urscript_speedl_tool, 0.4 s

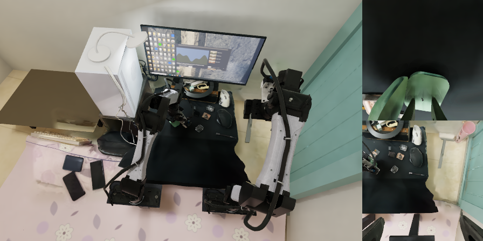R 286 637 385, 4 89 45, 100 0 -8, 92. L -31 1036 574, -1 100 -1, -61 -1 -79, 17. Camera 1062, 1 88 48, 100 -1 0

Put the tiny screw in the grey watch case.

speedl(in_tool([0.000, 0.000, 0.000, 0.00, 0.00, 0.00]), a=5) # right
rq_move(0) # right
speedl(in_tool([-0.001, 0.000, 0.001, 0.00, 0.00, 0.00]), a=5) # left
rq_move(222) # left
